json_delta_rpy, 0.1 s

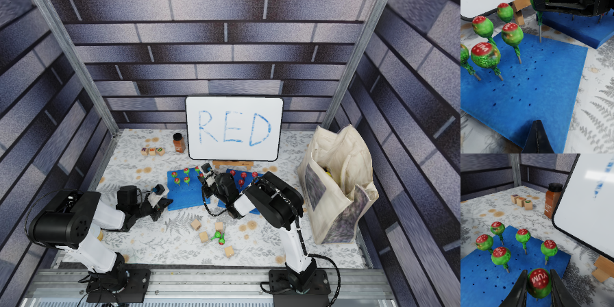R 381 47 88, 71 66 -26, 69 -73 2, 25. L 292 181 30, 54 -68 -50, -80 -60 -5, 0. Camera -142 -76 873, 64 0 -77, 0 -100 0

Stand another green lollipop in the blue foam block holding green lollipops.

{"right": {"position": {"x": 0.0, "y": 0.0, "z": 0.4}, "grip": 0.00}, "left": {"position": {"x": -0.2, "y": -0.6, "z": 0.0}, "rotation": {"roll": 0.0, "pitch": 0.3, "yaw": 0.0}}}
